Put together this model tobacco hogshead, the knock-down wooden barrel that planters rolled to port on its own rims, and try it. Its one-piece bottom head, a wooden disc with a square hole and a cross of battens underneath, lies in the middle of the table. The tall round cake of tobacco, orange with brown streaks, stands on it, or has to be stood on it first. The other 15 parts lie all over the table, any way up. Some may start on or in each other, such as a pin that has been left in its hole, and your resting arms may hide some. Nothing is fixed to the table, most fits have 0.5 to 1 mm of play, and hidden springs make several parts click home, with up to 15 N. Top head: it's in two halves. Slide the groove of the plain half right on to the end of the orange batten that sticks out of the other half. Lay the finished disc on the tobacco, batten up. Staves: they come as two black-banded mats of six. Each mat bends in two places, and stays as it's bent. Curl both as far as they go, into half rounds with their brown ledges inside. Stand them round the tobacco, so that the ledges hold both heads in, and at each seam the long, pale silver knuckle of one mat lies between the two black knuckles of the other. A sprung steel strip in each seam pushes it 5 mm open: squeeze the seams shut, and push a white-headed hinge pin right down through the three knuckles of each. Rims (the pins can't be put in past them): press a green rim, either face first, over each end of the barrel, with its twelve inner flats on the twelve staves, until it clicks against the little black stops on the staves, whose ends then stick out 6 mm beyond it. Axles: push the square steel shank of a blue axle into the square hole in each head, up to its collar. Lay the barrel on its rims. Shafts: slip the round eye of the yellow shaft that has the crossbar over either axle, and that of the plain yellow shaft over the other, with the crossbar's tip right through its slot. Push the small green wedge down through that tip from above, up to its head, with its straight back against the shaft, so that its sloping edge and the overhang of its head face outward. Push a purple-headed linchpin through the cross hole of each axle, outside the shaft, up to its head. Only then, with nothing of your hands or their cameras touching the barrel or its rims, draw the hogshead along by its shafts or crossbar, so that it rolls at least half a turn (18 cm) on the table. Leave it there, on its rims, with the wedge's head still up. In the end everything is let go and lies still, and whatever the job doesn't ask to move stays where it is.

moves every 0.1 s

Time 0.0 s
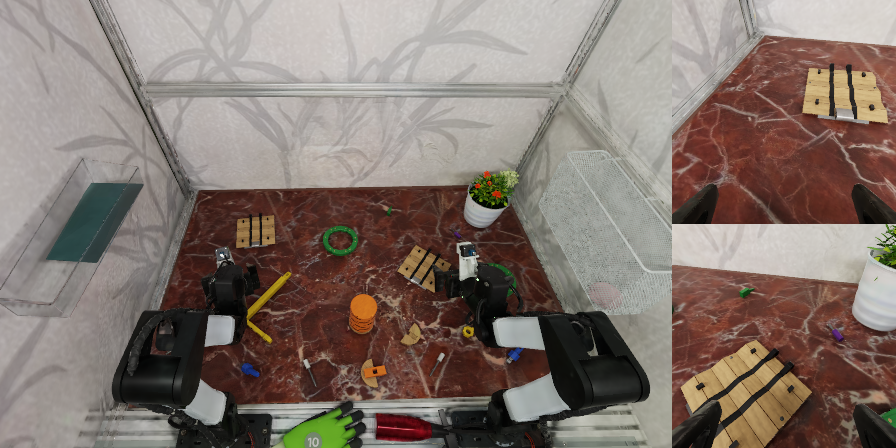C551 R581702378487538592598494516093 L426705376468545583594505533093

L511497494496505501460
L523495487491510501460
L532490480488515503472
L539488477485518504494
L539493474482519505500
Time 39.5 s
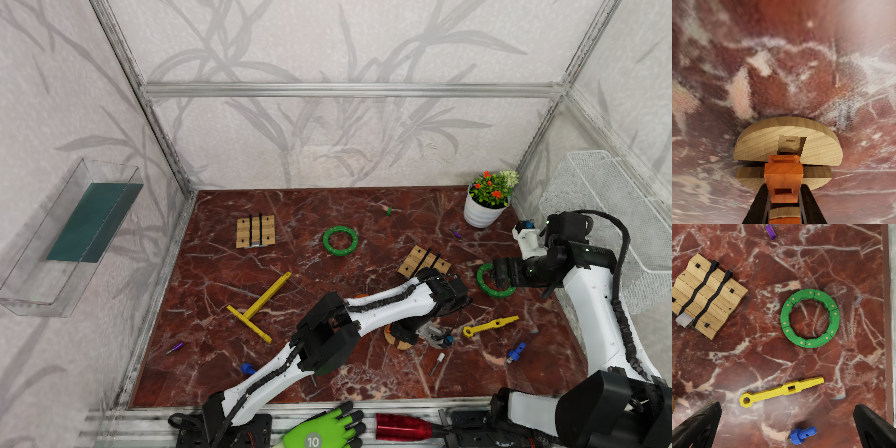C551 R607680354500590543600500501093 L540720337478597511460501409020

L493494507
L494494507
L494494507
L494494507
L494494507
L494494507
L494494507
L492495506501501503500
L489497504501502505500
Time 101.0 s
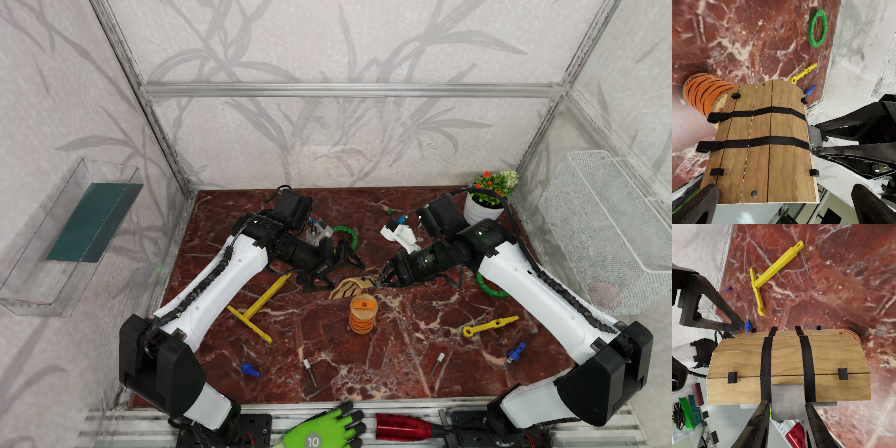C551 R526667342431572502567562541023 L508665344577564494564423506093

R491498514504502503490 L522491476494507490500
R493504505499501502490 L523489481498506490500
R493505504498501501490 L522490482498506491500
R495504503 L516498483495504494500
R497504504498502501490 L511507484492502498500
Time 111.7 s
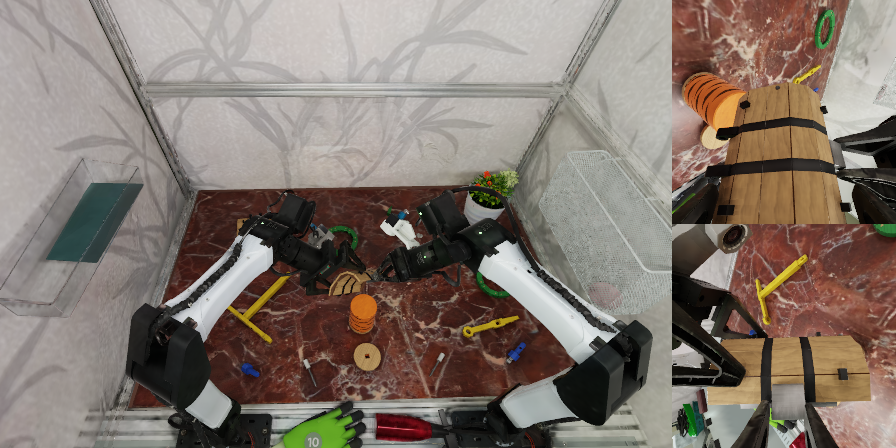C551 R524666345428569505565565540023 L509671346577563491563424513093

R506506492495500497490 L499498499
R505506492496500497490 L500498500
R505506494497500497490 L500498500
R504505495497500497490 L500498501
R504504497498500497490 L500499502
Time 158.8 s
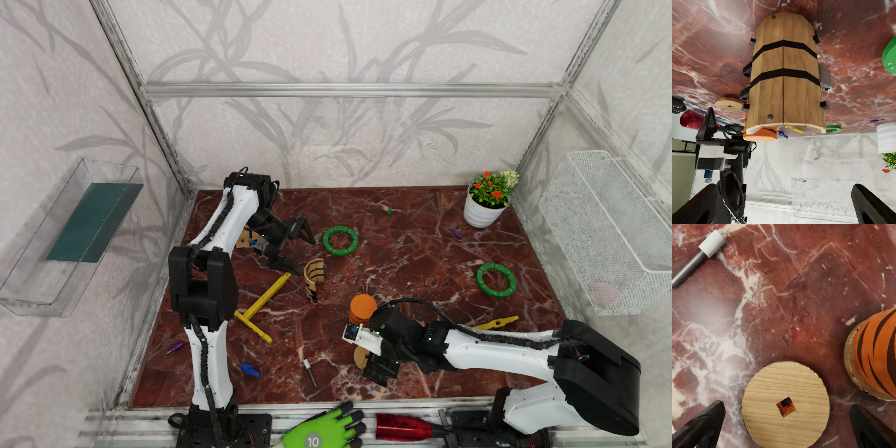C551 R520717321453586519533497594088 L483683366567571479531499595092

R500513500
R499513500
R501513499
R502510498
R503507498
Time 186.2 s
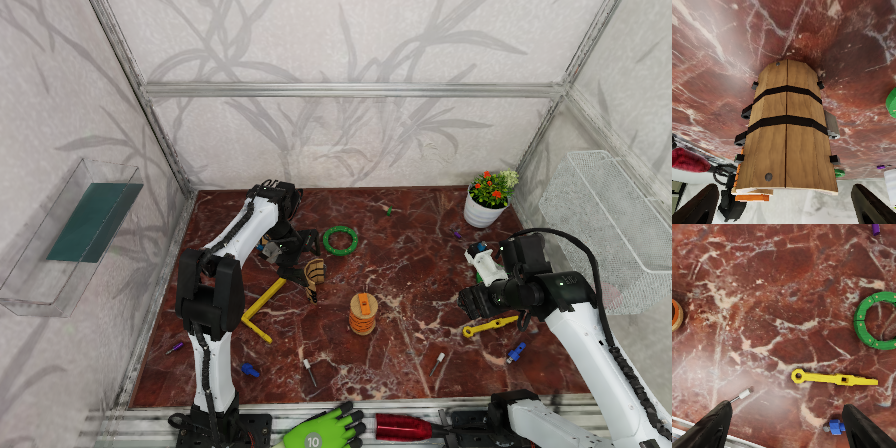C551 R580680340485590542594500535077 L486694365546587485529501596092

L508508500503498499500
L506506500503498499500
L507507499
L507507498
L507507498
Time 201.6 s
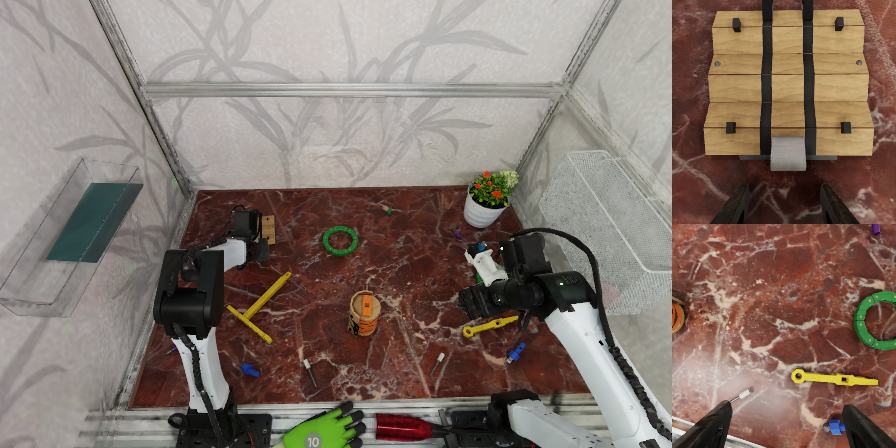C551 R580680340485590542594500535077 L438721402492584554599501514049

L500499515
L501497514
L501497511
L501497508
L501497507
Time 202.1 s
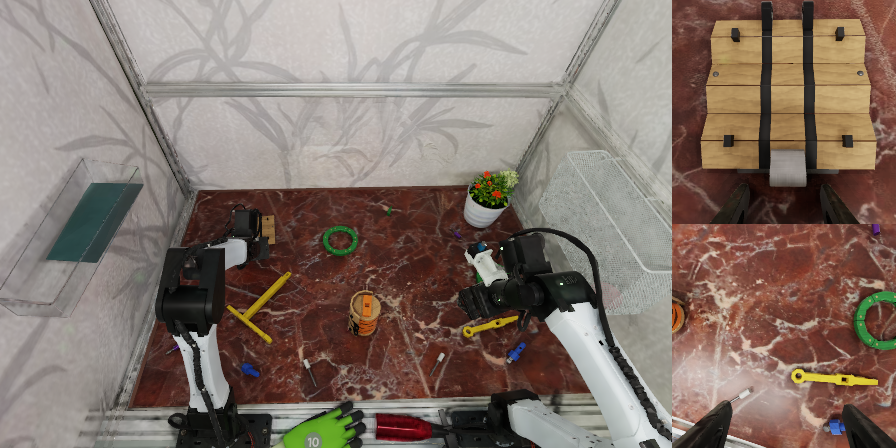C551 R580680340485590542594500535077 L437721404492583555599501514049

L501497507
L501497507501501500460
L501497506501501500460
L502498503500501500469
L502498501500501499478
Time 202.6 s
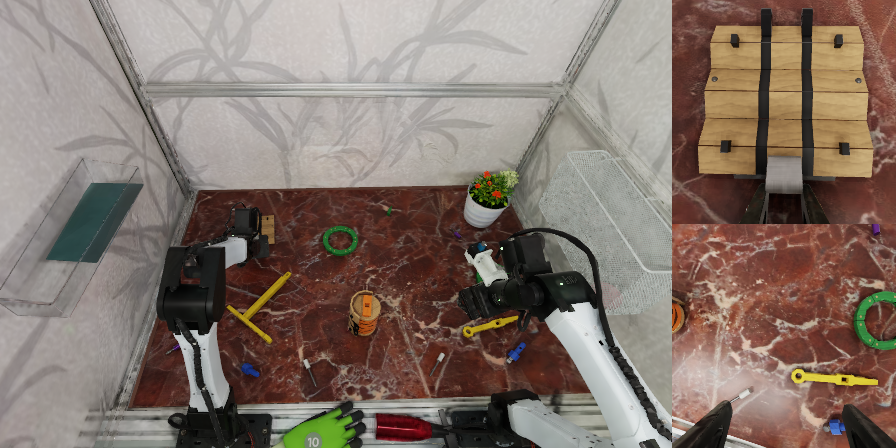C551 R580680340485590542594500535077 L437721405491582556599501514023

L502498501500501499478
L502498500500500500478
hold
hold
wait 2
R497486498500495501494 L503487499501502501490
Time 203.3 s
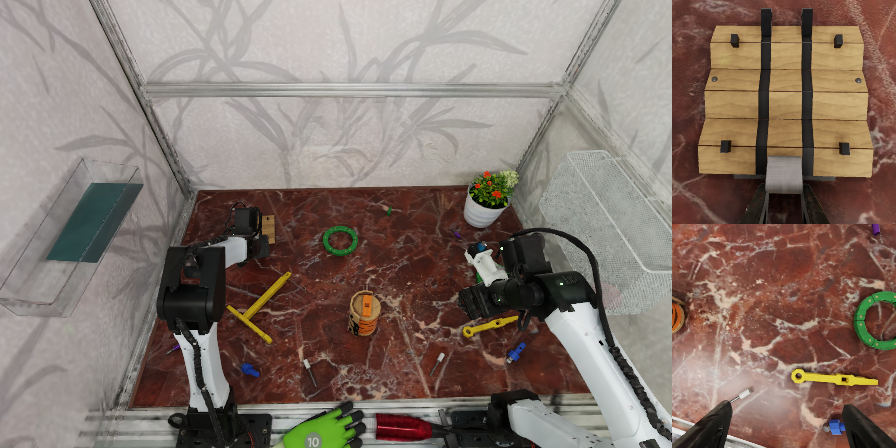C551 R580680340485590541594500535076 L437721405492583556599501513023

R494473497500491502494 L505475497502505503490
R488455495501484504488 L508464494504511507490
R484445493502479506488 L512454490507516511490
R480450487500476506488 L516452488510518512490
R476458481498476505488 L518460484509518512490
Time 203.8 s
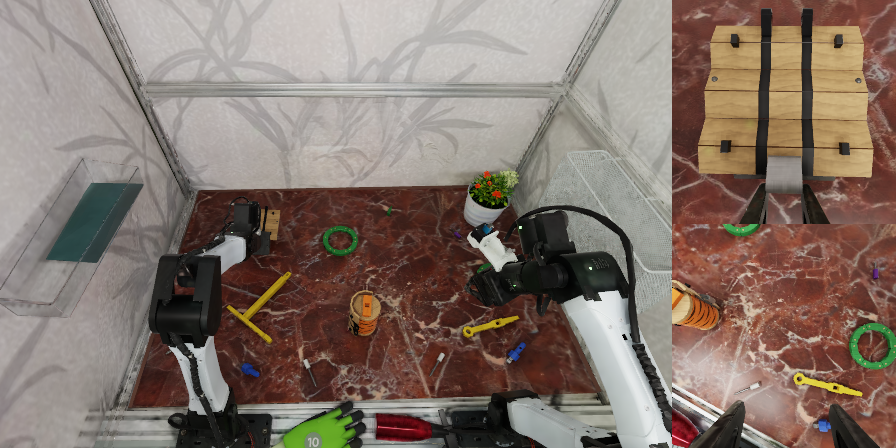C551 R576661341474587543586501551056 L441710403493580560600509499023

R476470480497478505488 L515472484507515511490
R472473478497479505488 L515476485508514511490
R467474477497479505488 L516475484510514512490
R467475478498480505488 L515474486511513511490
R466477478498481505490 L516471487512513511490
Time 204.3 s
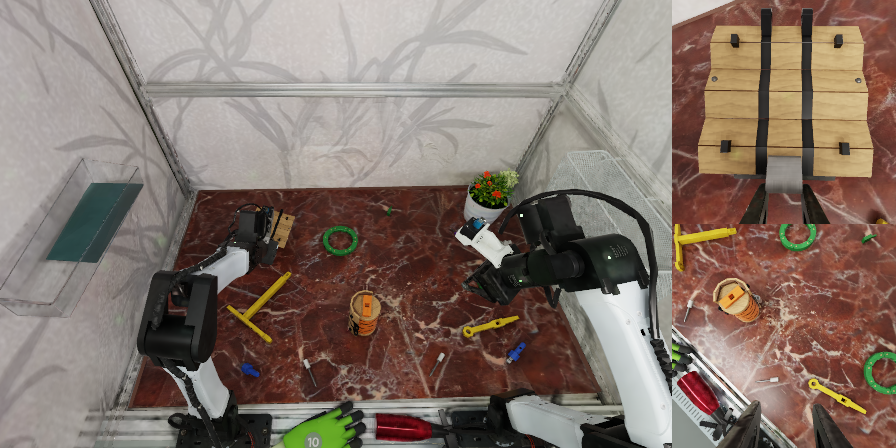C551 R566650335461585535571504570034 L448704396496576565596521481023

R465479477498481505495 L516470487513513511490
R466481479498483505500 L515473487512512510490
R463486481498483506500 L518473485513513510490
R460491483498483506500 L519473484514513511490
R462494486498485506500 L517476485513512510490
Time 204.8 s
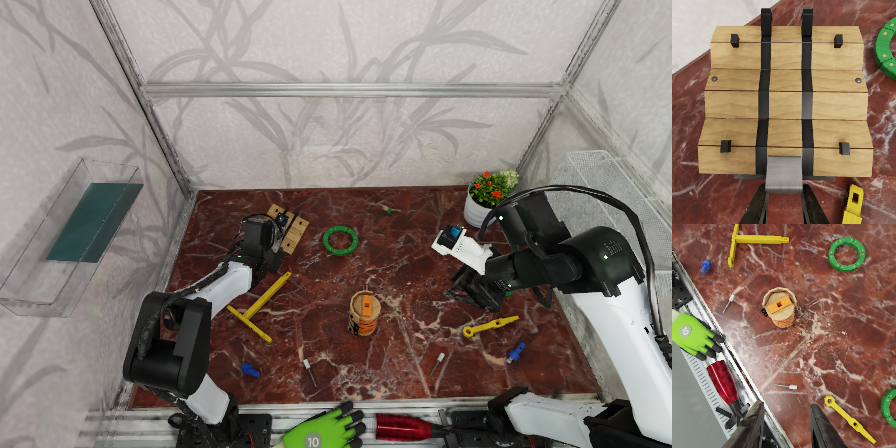C551 R552645327451584523551507586031 L456698389500570571588534466023

R465501493499488506500 L520474483514513511490
R467508500501491506500 L523472481516514511490
R475508503501494505500 L527471476517516512490
R484505503500497504500 L529470475518516512490
R490497504501500504500 L518475485515511509490
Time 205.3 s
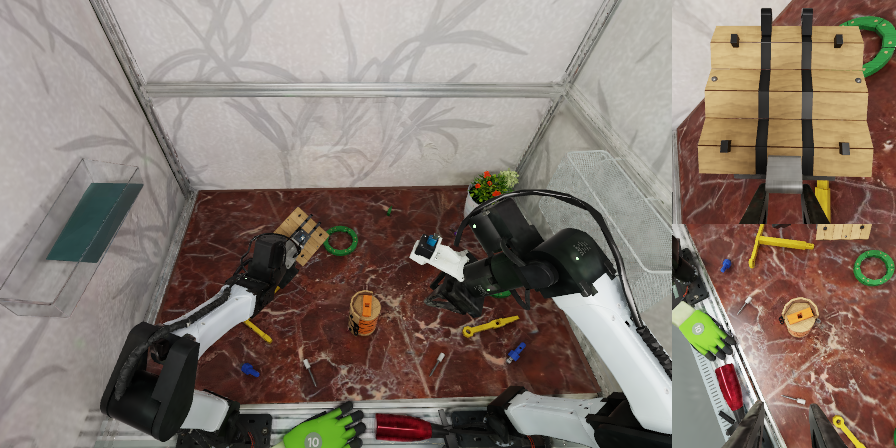C551 R545648326447583518543508590031 L468691379508561579572551453023

R492497502500500504500 L517476485516510509490
R493498501500499503500 L520476482516511509490
R494498501 L515479484514508507490
R495499500 L520475482515510507490
R496500500 L521474481517510507490
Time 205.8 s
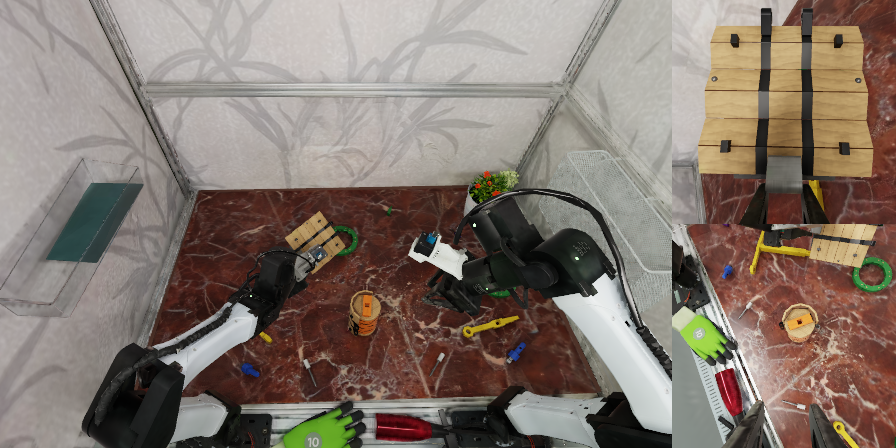C551 R543647326445581519542508590031 L477686372515553584557564449023

R497501500 L515479483515507506490
R499501500 L520477480515508506490
L520475480516508506490
L516477482515507505490
L519476479516508505490
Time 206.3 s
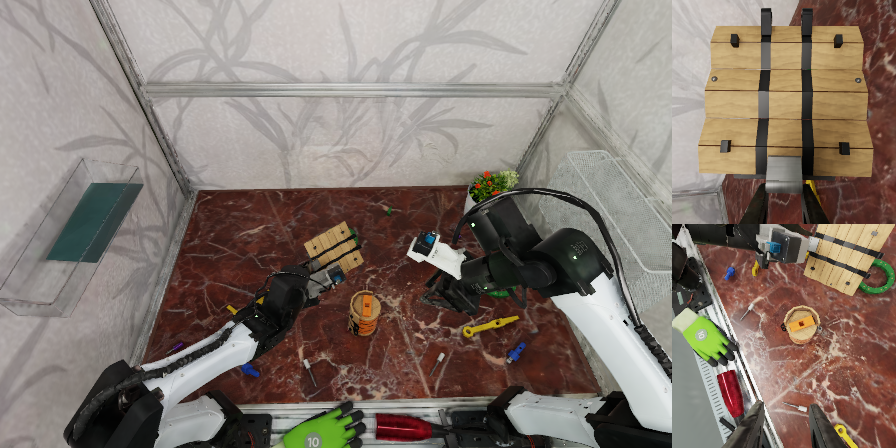C551 R543647326444581518542509591031 L487681363523544587541576450023

L520475478517508505490
L517477480515506504490
L520476478516507504490
L520474478517506503490
L518477479516505503490
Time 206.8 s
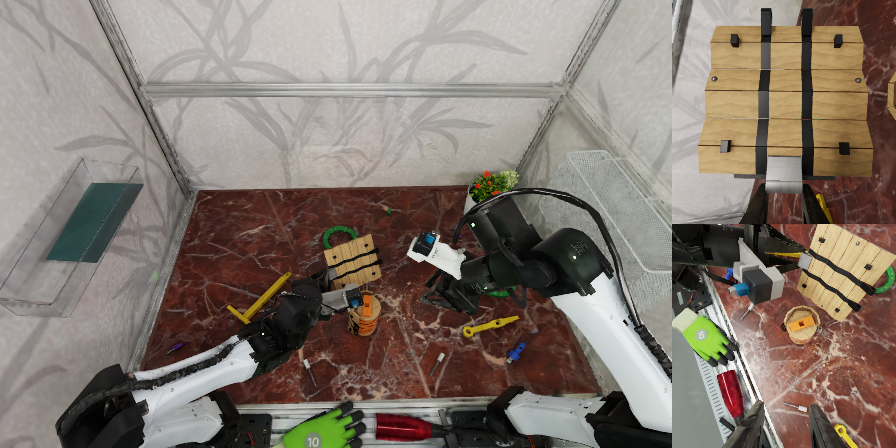C551 R543647326444581518542509591031 L498675353533534588525587457023

L520475477516506502490
L519473477516505502490
L519473477516505501490
L519473477516505501490
L517474479515504500490
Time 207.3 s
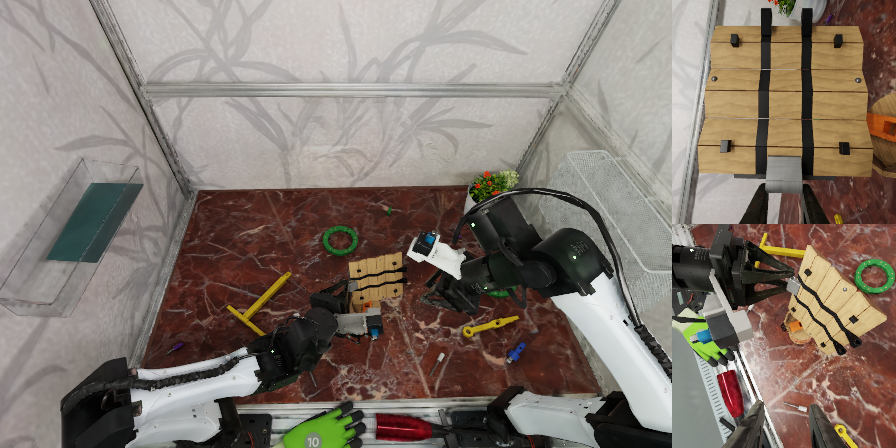C551 R543647326444581518542509591031 L509669343542524587512594469023

L516476481513503499490
L513480485511502498490
L508483492509500497490
L506483494508499496490
L506483494507499495490
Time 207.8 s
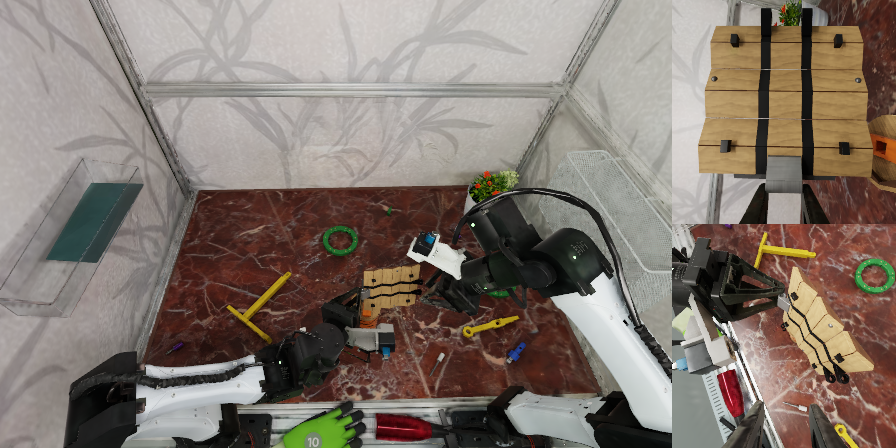C551 R543647326444581518542509590031 L515666337546517587505597478023

L506483493506500495490
L505483494505500495490
L505482495504500494490
L506482495504500494490
L507481495504500493490
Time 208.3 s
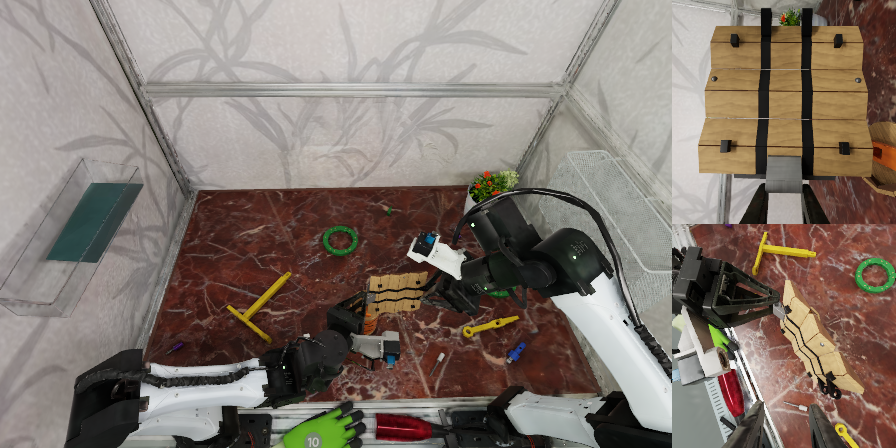C551 R543647326444581518542509590031 L518665334548515586502598482023

L505481496504500493490
L503482498503499492490
L501483500503499492490
L501483500502499492490
L501484500502499492490
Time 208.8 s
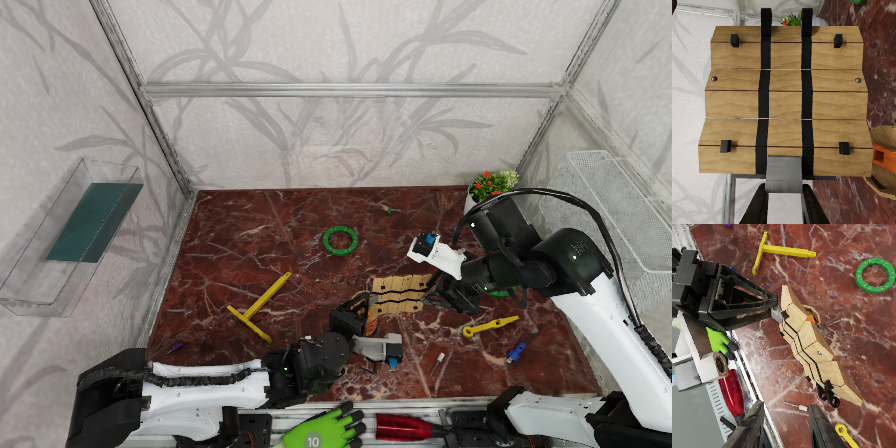C551 R543647326444581518542509590031 L519664333549514586501599484023

L501485500502499492490
L501486500501499492490
L500490500501499494490
L500494500500499496490
hold
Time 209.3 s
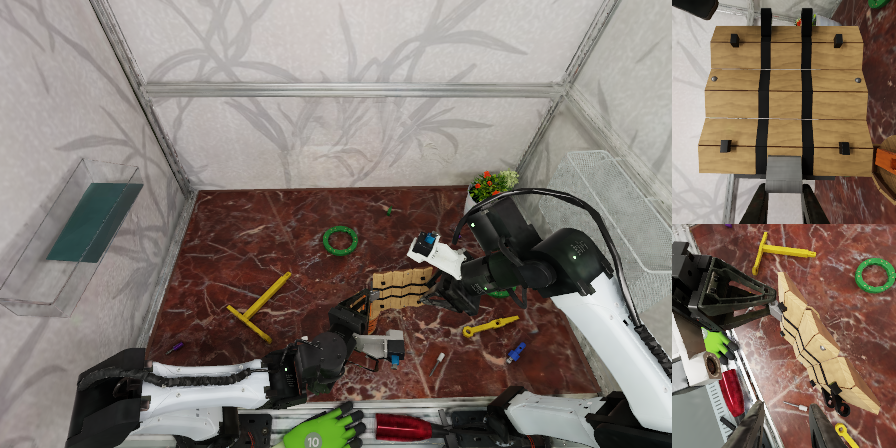C551 R543647326444581518542509590031 L519660333548509587508599486023

hold
hold
hold
hold
R502501505498500501513
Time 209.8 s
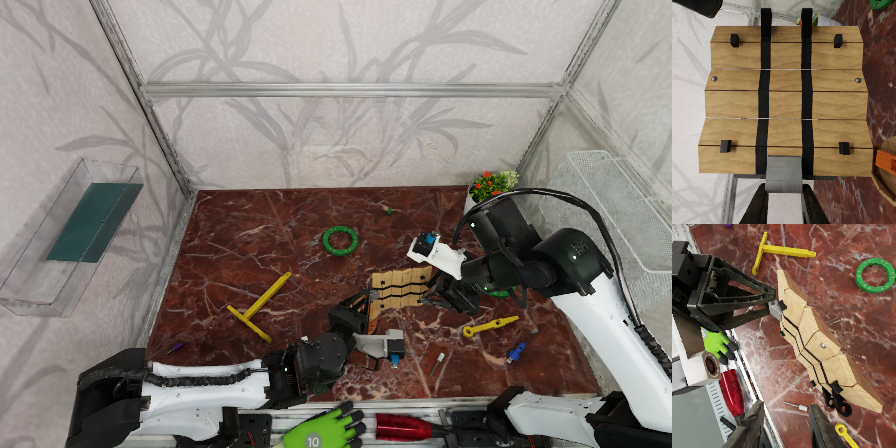C551 R543647326444581518542509590034 L519660333548509587509598485023

R505501510497500502513
R502502513497500502520
R498500511498499502513
R492497508500497503520
R490494509501497503514
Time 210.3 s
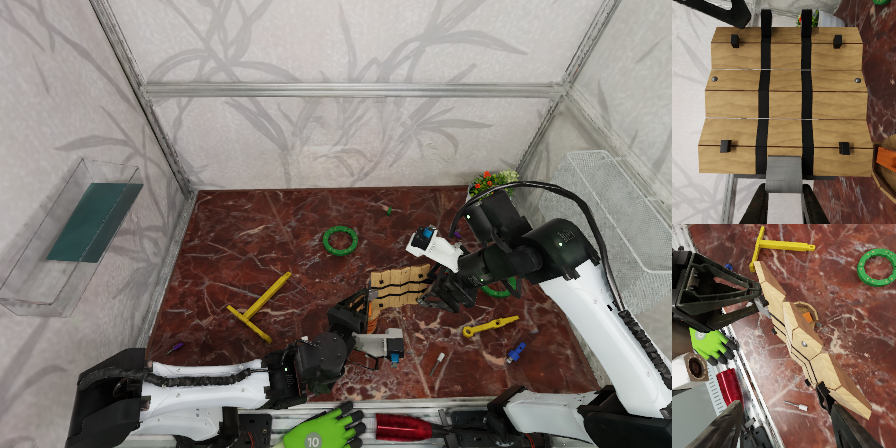C551 R543650330444582513542514590065 L518660334546509588509598485023

R488494512502498503521 L502501499
R487494515503499502514 L503501498
R485495516504499502518 L503501498
R483494517505500503511 L503500498
R481494520505500503506 L503499498500503500490
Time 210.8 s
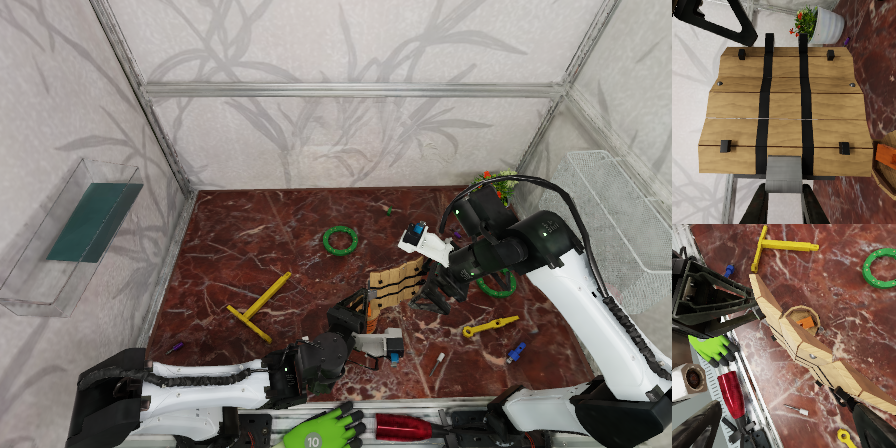C551 R540651332445583511541516590092 L518660334546509588508599485023

R480493523506501503500 L503499498
R477493524506501503500 L503499498
R475493522506500504500 L504499498
R473489520508498506500 L509497493500507499490
R472485518509497509500 L514495489500510498490
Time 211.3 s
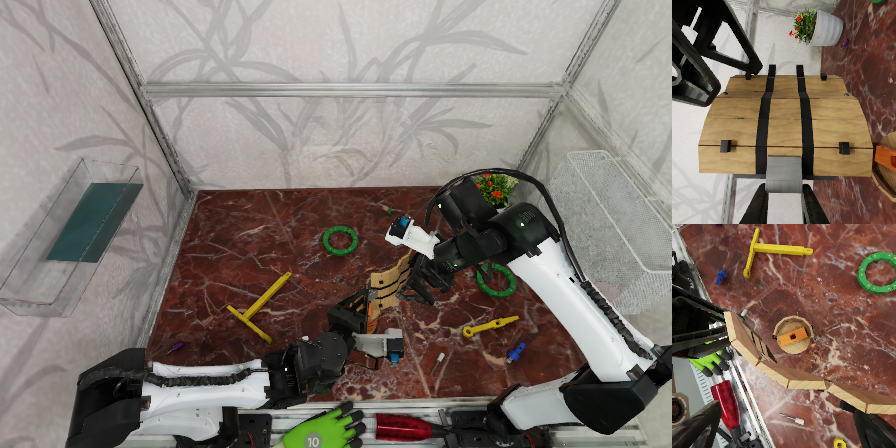C551 R536653338446584512543515589093 L518661334547510588508598485023

R470482517510496511500 L518493485501513497490
R467478517511495513500 L521492482501515496490
R465476517512494514500 L523491480501516496490
R462475518513493516500 L527491476501518496490
R462476510509491516500 L523493480501516497490
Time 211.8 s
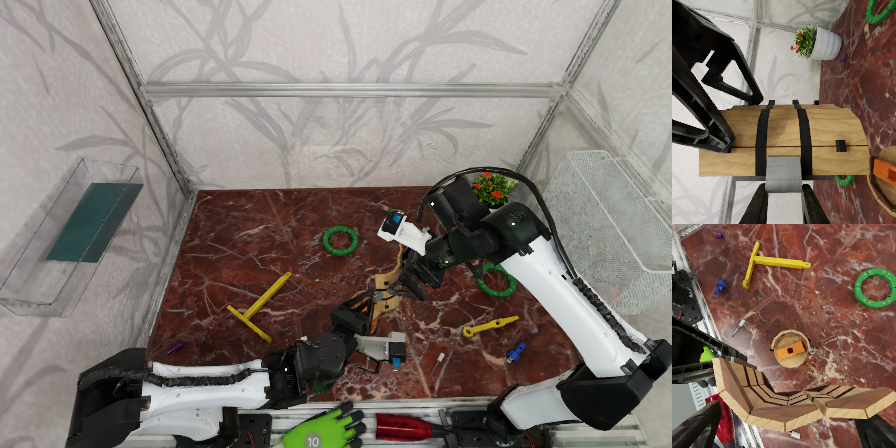C551 R531652340443581515541513590093 L521659332553508584511598484023

R463478501505491515500 L518495486500512498490
R465480493501490515500 L513498491500509500490
R465480485498489515500 L510499495500506501490
R470485480494490512500 L499503503500499503490
R473490477491492509500 L490506510500493504490
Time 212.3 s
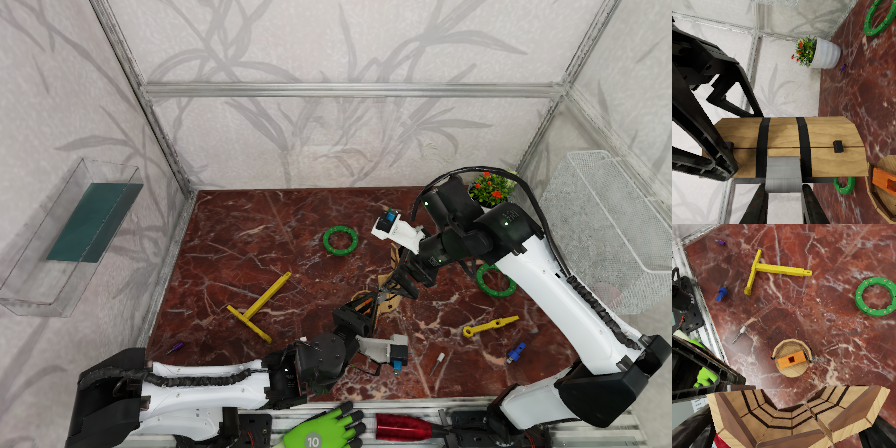C551 R528652341442580514541513590093 L522658331556507583511598484023

R475491477491492509500 L489507511500492504490
R481492483493494507500 L488506511500492504490
R485493489496495505500 L487505510501491504490
R485493489496495505500 L488505510501491504490
R488494493498496503500 L487505510501491504490
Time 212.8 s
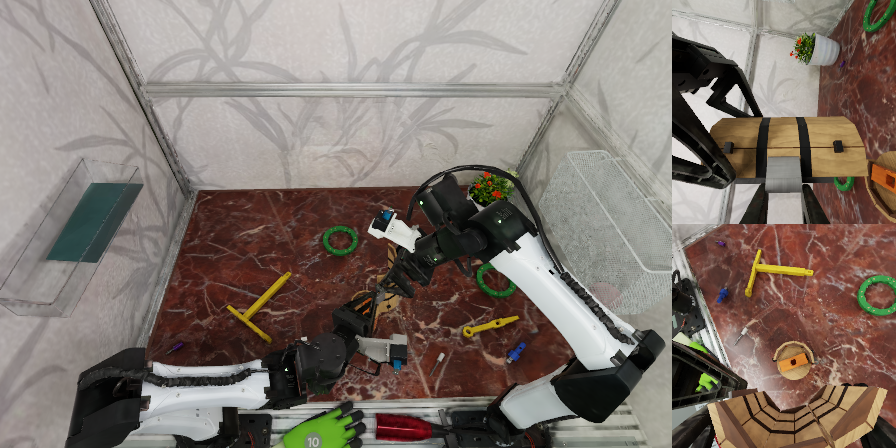C551 R527653342442581513542515590093 L522659331555508583510598484023

R490495496499498502500 L487505509501491504490
R492496498500499501500 L487505509501491504490
R490496499 L487505508501492504490
R489496501501499501500 L488504508501492503490
R489495502 L488504507501492503490
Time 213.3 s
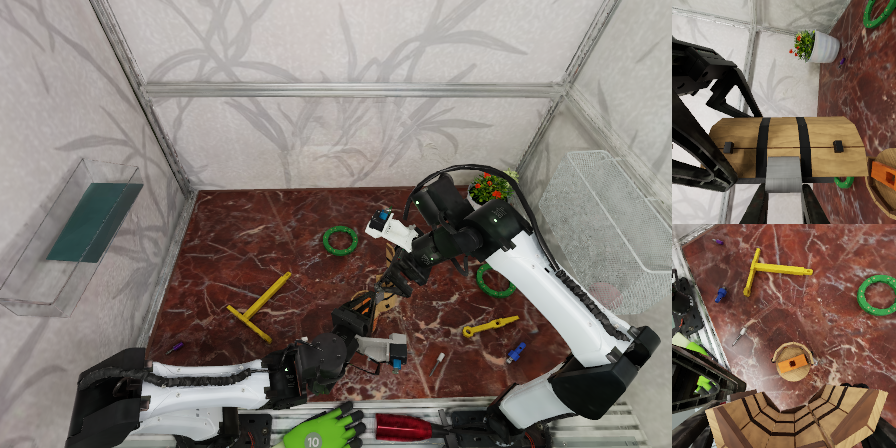C551 R526653342443581514542514590093 L521659331553509584510598484023

R489495504502499501500 L489504507501493503490
R489495505503499501500 L490503506501494503490
R490495506503499501500 L491503505501495502490
R491494505503500502500 L493503504500496502490
R492493504502500502500 L494502503500496501490
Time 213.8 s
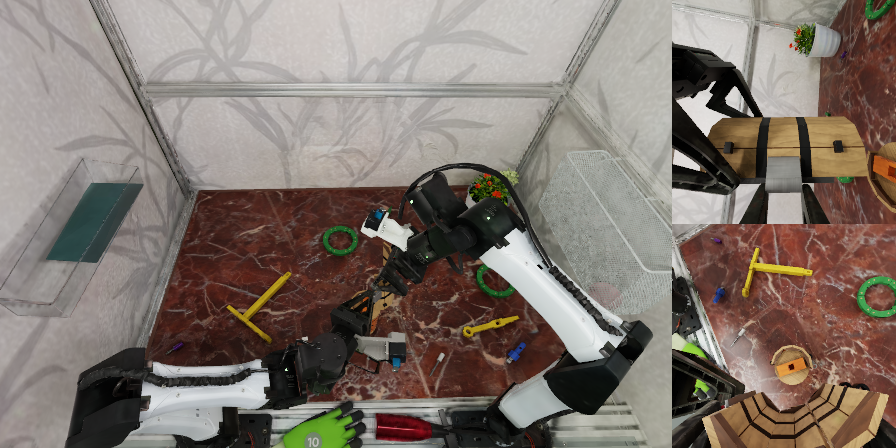C551 R524654343444582513542514590093 L520660332551509585509598485023

R493493503502500502500 L495502502
R494493503502500502500 L496502502
R495493502502500502500 L497502501
R495493502502500502500 L498502501
R496493502502500502500 L498502501
